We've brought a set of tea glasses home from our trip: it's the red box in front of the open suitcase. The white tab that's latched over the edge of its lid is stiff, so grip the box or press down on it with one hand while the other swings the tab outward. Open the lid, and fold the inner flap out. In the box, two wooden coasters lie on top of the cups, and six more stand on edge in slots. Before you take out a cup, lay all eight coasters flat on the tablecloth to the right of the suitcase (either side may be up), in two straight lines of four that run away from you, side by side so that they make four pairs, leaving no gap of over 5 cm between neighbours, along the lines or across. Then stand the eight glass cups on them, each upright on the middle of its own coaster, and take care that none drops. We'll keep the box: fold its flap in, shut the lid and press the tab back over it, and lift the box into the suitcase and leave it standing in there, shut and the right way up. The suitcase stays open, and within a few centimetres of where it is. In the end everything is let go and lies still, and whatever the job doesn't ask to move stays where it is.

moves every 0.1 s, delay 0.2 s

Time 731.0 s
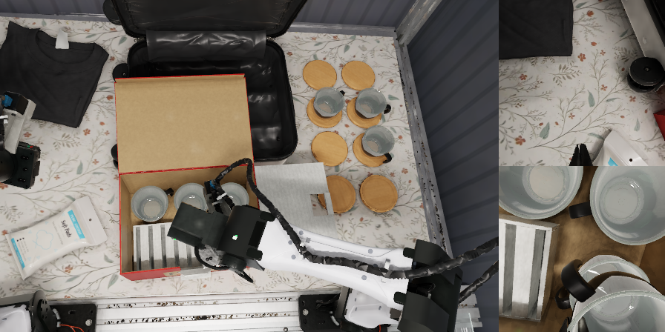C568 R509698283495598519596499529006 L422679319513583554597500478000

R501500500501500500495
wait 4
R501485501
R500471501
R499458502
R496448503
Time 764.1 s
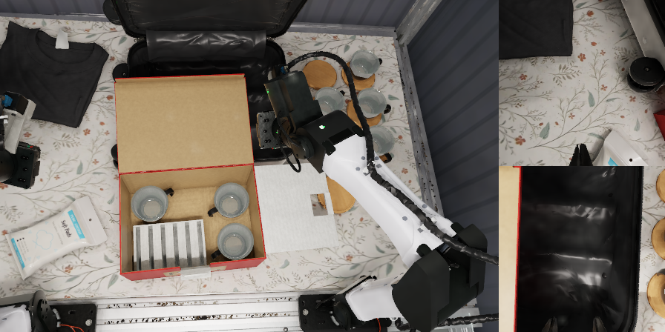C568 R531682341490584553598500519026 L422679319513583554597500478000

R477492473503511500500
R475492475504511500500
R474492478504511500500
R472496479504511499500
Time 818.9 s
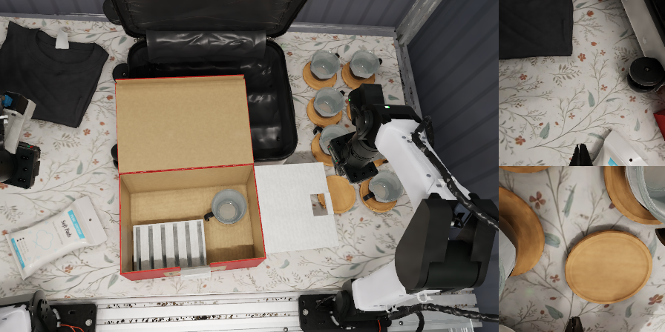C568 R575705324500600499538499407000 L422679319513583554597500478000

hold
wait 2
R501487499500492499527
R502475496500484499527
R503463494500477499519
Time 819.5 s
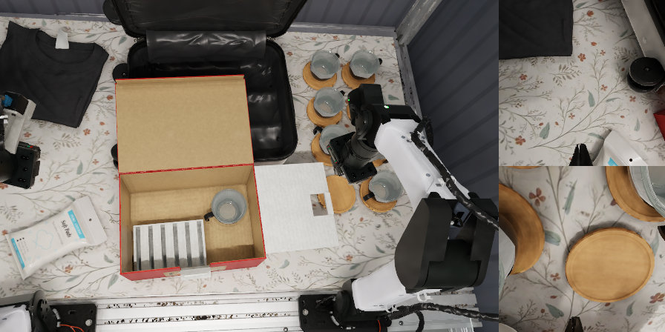C568 R574705324500600499538499407004 L422679319513583554597500478000

R504456491500473499500
R501454487500471499500
R499456484500470499500
R491461480499470499500
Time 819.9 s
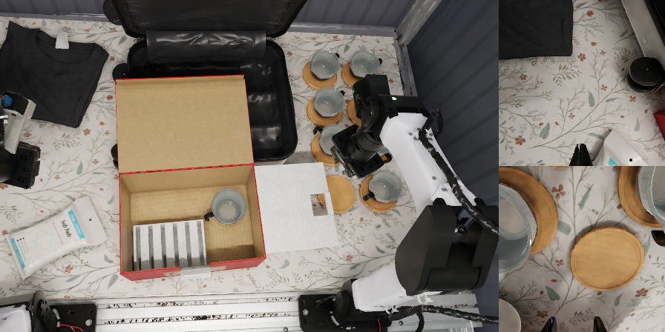C568 R574697325500600500554500416027 L422679319513583554597500478000

R484465479499469499500
R479472479499469499500
R479476481499470499500
R478481482500471499500
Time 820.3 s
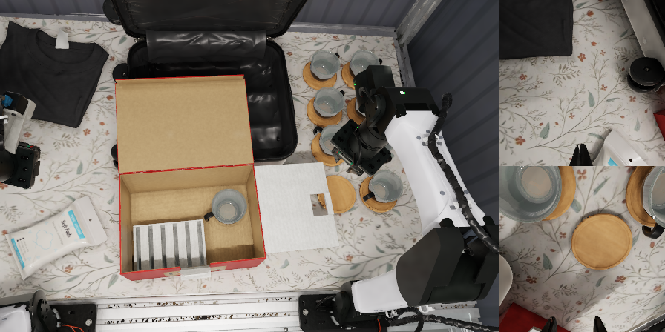C568 R570687322500600500576500435027 L422679319513583554597500478000

R477482484501471499500
R473484484501472499500
R470484485502472500500
R468486485502472500500
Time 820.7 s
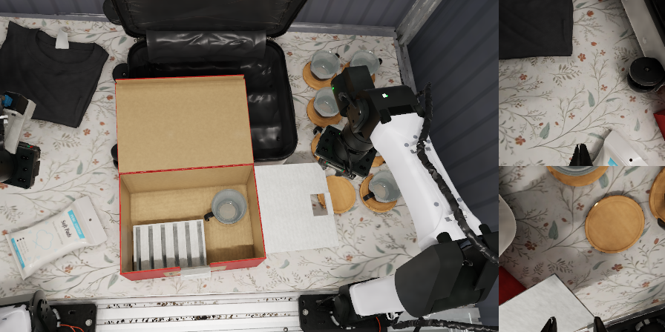C568 R561683317500600498592499460027 L422679319513583554597500478000

R467487485502473500500
R468488485502473500500
R469489486502473500500
R471491486502473500500
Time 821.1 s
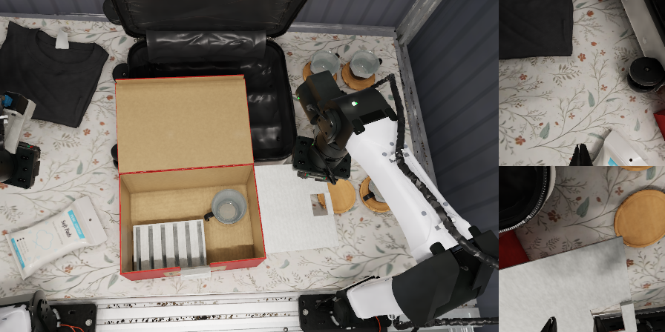C568 R549682313501600498599499488027 L422679319513583554597500478000

R472493487502473500500
R474495488501473499500
R476497489501473499500
R478499489500473499500
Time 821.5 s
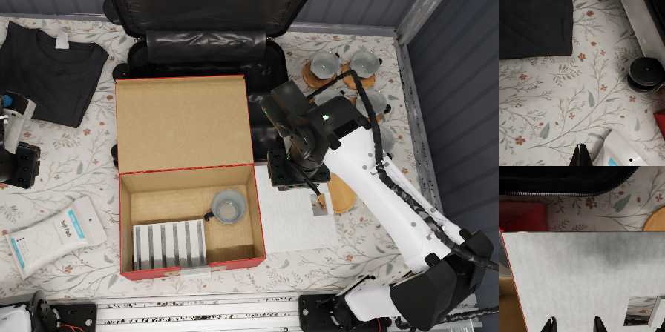C568 R538680308500600500599500516027 L422679319513583554597500478000

R479499489500473499500
R480499490501473500500
R481500490501472500500
R483501490501472500500
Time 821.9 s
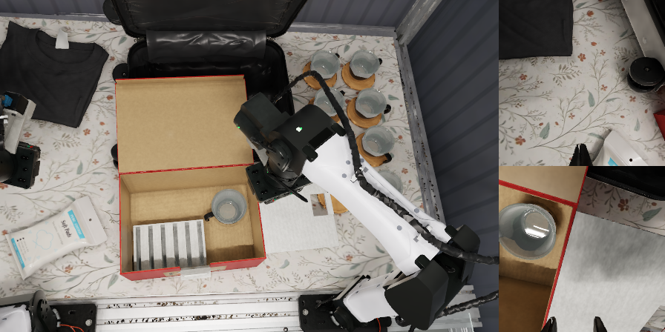C568 R530681304501600499591499542027 L422679319513583554597500478000

R483502491501471500500
R484504492501471501500
R485504492501471501500
R486504492501473501500
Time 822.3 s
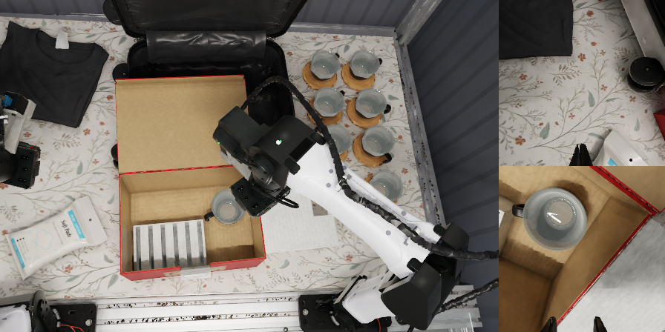C568 R524682299502600499576499565027 L422679319513583554597500478000

R488505492500476500500
R490506493500479500500
R495505496500485500500
R496504496500487500500
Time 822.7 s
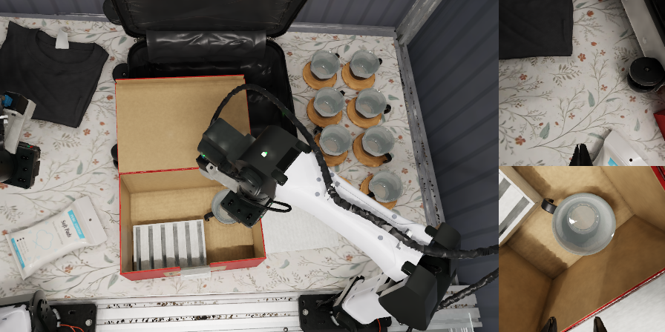C568 R519683296501600500557499582027 L422679319513583554597500478000

R496504495500488500500
R495504494499487499500
R495505494499486499500
R496505495499488499500
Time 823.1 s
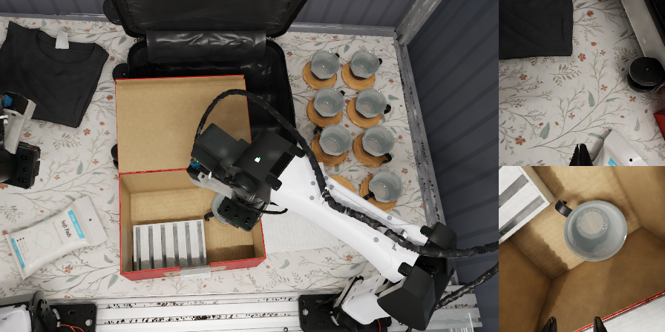C568 R517683295500600501546499589027 L422679319513583554597500478000

R498503497500491500500
R500501498500494500500
R501501499500497500500
R502501499
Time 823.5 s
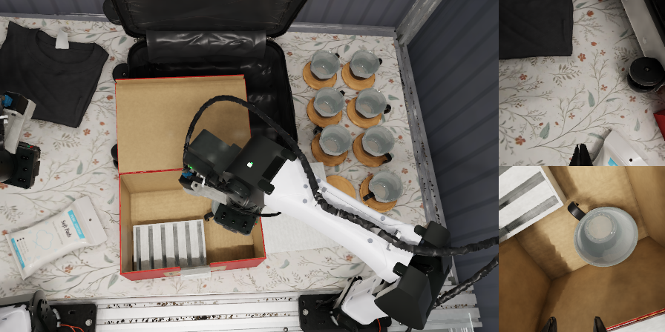C568 R515685294501600500538499593027 L422679319513583554597500478000

R502501499
R502501499
R502501499
hold
hold
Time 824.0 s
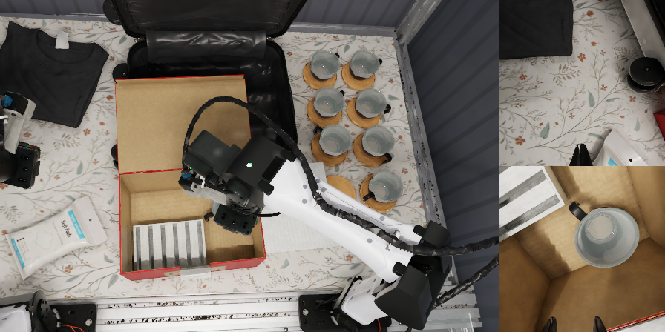C568 R515685294501600500536500593027 L422679319513583554597500478000

hold
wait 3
R491508506
R482518512
R481532512
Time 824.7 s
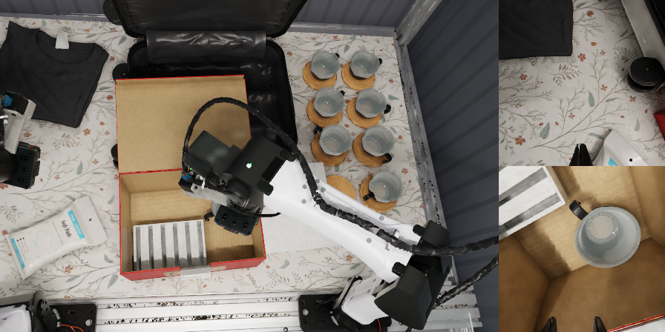C568 R516685294501600500535500594027 L422679319513583554597500478000

R484541511
R489532506
R492528505
R492526505
